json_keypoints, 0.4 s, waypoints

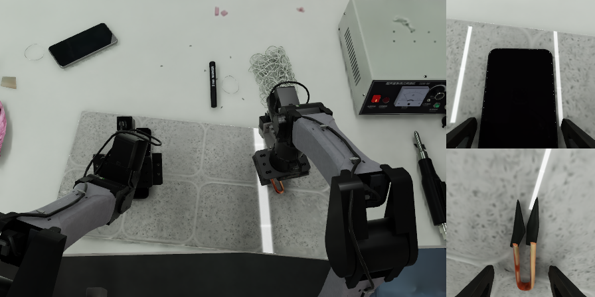R 330 -179 30, -2 1 -100, 23 -97 -1, 58. L 371 139 23, 62 1 -78, 2 -100 0, 92. Camera -2 2 856, 44 -7 -90, -3 -100 6
{"right": {"points": [332.0, -180.4, 149.6, 321.2, -141.5, 30.1, 339.1, -217.1, 29.2]}, "left": {"points": [295.8, 137.4, 116.9, 371.7, 82.9, 23.2, 369.6, 194.9, 23.2]}}

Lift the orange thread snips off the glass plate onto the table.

{"right": {"points": [338.4, -181.5, 140.2, 332.7, -142.5, 20.4, 351.2, -217.8, 20.2]}, "left": {"points": [297.3, 137.9, 111.5, 369.1, 82.0, 15.2, 370.0, 194.0, 16.1]}}
